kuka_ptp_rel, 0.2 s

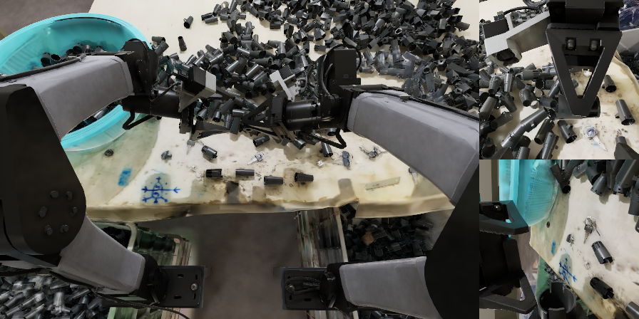R joints 4 93 56 -25 -60 20, 329 -15 157, 17 89 -42, 12 -45 -89, 22. L joints 1 103 71 -50 71 93, 342 43 173, 6 -94 -33, -99 -1 -17, 77. Camera 52 2 563, 42 1 -91, 1 -100 -1

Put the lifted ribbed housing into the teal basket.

R: PTP_REL {A1 0.04, A2 -0.20, A3 -0.45, A4 0.98, A5 -0.25, A6 0.80}
R: GRIP(0.0)
L: PTP_REL {A1 -0.06, A2 -0.07, A3 0.32, A4 -0.09, A5 -0.17, A6 0.03}
L: GRIP(78.3)
